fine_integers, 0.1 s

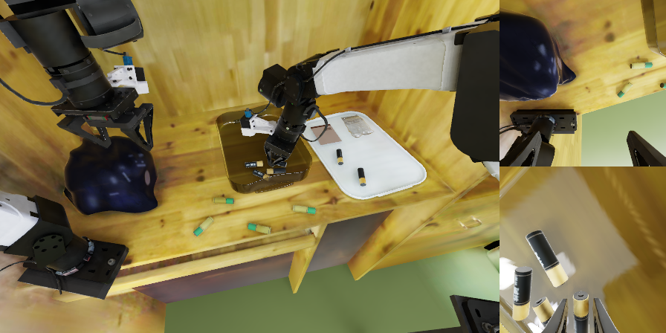R 313 28 19, -2 29 -96, 96 -27 -11, 26. L 159 279 201, -1 0 -100, -1 -100 0, 85. Camera -77 -5 439, 64 17 -75, 17 -98 -7
31305,2751,1865,-23047,-17244,-2320,2615,15872,27949,20098,31394,-96,-104,8528

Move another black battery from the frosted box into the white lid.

31310,2666,1965,-23153,-17197,-2298,332,15885,27970,20086,31403,-98,-93,8518
